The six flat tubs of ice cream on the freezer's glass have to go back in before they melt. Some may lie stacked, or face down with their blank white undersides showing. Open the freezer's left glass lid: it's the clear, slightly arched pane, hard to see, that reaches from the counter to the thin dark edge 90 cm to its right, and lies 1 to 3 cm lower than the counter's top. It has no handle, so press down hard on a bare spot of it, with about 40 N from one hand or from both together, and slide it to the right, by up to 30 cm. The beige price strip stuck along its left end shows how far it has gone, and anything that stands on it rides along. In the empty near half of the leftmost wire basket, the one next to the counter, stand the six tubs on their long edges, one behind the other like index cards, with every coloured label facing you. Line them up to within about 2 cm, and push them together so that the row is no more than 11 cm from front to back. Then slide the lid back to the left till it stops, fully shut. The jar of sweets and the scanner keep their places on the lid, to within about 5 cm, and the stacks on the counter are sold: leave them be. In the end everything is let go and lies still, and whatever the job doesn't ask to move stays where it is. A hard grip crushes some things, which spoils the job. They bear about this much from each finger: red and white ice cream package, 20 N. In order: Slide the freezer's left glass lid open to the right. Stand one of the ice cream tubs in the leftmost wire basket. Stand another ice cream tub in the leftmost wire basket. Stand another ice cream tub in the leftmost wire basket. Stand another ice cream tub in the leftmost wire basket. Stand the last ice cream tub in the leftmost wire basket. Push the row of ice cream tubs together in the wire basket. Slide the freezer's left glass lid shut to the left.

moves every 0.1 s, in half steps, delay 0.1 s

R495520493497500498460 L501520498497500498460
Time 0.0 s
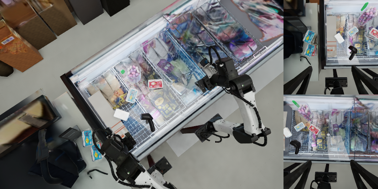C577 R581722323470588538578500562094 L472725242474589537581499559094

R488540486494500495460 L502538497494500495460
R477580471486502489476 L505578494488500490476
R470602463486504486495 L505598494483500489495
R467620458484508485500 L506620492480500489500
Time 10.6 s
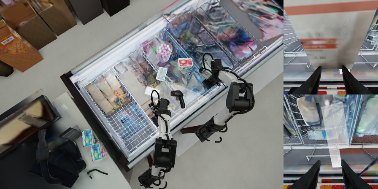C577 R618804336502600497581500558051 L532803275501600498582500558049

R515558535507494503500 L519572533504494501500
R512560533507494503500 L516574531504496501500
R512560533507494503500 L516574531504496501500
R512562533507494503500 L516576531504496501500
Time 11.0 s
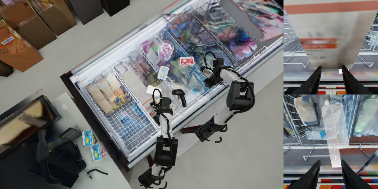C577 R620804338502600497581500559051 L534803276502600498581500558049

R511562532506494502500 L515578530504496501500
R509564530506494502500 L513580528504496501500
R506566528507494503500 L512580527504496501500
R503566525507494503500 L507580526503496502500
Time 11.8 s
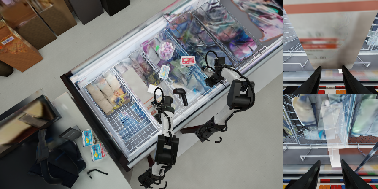C577 R622804339502600497581500559051 L536803278502600497581500559049

R500570523507496503500 L504586524506496502500
R500570523507496503500 L504586524506496502500
R501572524507496503500 L504586524506496502500
R500572523507496503500 L504588524506496502500
R500572523507496503500 L504588524506496502500
R500572523507496503500 L504588524506498502500
R500574523507496503500 L504588524506498502500
R500540523507496503500 L504558524506498502500
R500506523507496503500 L504526524506498502500
R500456523507496503500 L502476522506498502500
R501408521505496504500 L502428520
R467374519507492503500 L478384528520498485500
R433354516510486503500 L453348529531498468500
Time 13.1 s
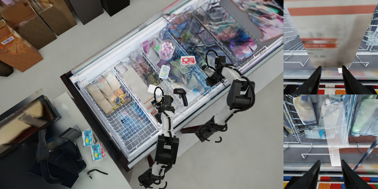C577 R622798341502600496580501560051 L536799279502600498580500559049

R386376496507480503540 L425332530547498448500
R353406482503476505540 L411332531557502433500
R341432475502478504525 L426354528556510430500
R343438479503482505505 L450372524556516430500
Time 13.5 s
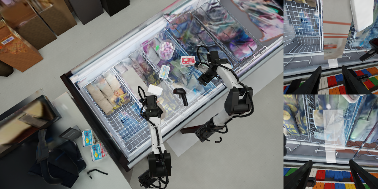C577 R601784339503600497568500573092 L517777282525595521570468564049

R344432487508486506500 L479392527549520442500
R343430492509486507500 L496396530547520453500
R341444491505486507500 L512416527539518470500
R340460485501486506500 L517438524529514480500
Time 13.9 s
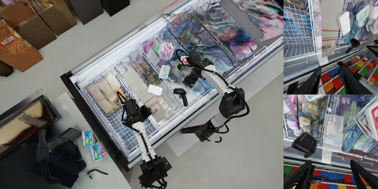C577 R574775336502600503556497583093 L511768284546583533562444555049

R342486483498486503500 L516454518523512488500
R341498481499484504500 L509458517519508492500
R343516482499484504500 L505460519518506494500
R343528485501484506500 L505460519518504494500
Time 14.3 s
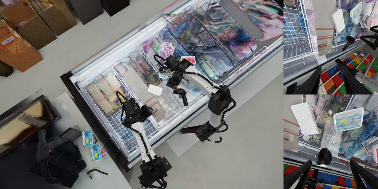C577 R547776333502600502543498590093 L513766284549580534562440552049

R354532488501484506500 L502466517517504495500
R365532489501486506500 L501476511512502497500
R397518494502490507500 L499482507508502499500
R424510496501494506500 L499486507507500501500
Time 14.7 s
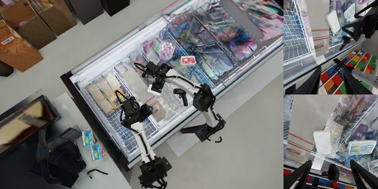C577 R525783330501600502533497594093 L514764285552577536560436548049

R459498500 L498490506
R475492503 L499494502
R488492503
R489492504
